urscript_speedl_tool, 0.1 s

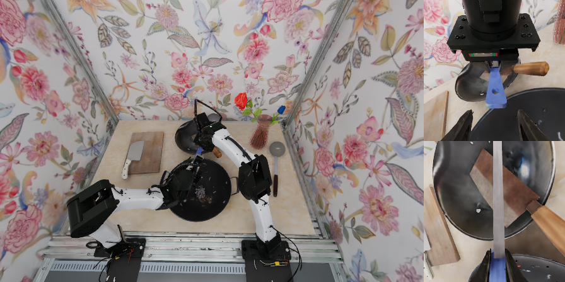R -44 729 570, -22 89 40, 88 36 -31, 18. L -76 712 457, 22 23 95, 88 38 -30, 52. Camera 875, 1 77 64, 100 -1 0

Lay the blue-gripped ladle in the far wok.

speedl(in_tool([0.000, 0.000, 0.000, 0.00, 0.00, 0.00]), a=5) # right
rq_move(255) # right
speedl(in_tool([0.004, 0.000, 0.066, 0.00, 0.00, 0.00]), a=5) # left
rq_move(117) # left
